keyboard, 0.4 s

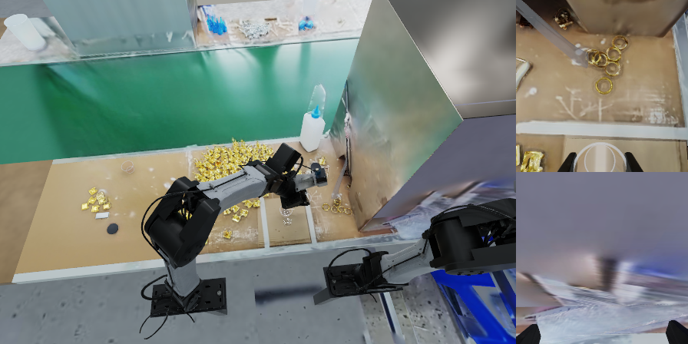R 556 616 252, -6 55 83, 100 -3 9, 95. L 130 758 345, 63 78 3, 11 -5 -99, 37. Camera 840, -2 87 50, 100 2 0

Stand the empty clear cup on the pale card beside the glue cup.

L> a13 f38 s65 x6
